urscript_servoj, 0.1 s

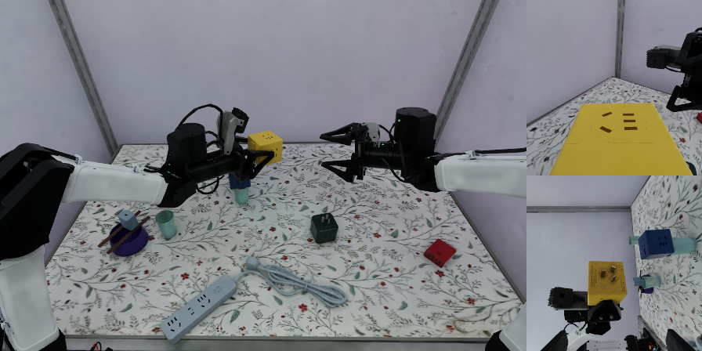R joints 19 98 63 21 -48 81, 403 -125 238, 36 92 -17, -8 -15 -99, 74. L joints -36 109 68 37 21 -2, 416 22 232, 54 -84 -7, -84 -54 7, 59. Camera -162 1 650, 76 3 -65, 2 -100 -2
servoj([0.3371, 1.7167, 1.0933, 0.3740, -0.8457, 1.4085]) # right
rq_move(54) # right
servoj([-0.6348, 1.8972, 1.1828, 0.6388, 0.3682, -0.0425]) # left
rq_move(95) # left

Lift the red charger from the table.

servoj([0.2715, 1.6848, 1.0904, 0.1409, -0.7557, 1.3239]) # right
rq_move(55) # right
servoj([-0.5889, 1.8587, 1.3315, 0.2288, 0.3283, 0.0122]) # left
rq_move(135) # left
